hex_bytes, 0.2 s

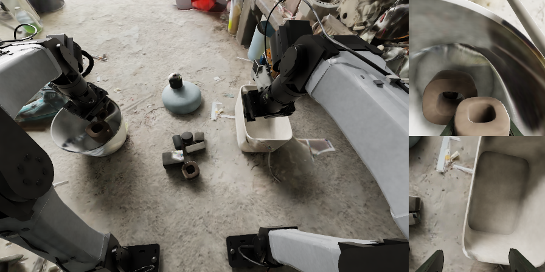R 166 371 286, -1 94 33, 98 -4 17, 66. L -326 453 328, -14 98 16, 42 -9 90, 42. Camera 557, 4 87 49, 100 -4 0

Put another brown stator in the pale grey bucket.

7FA58C85B8AB76F46A48480E80A7E07EF80A7FD6B3
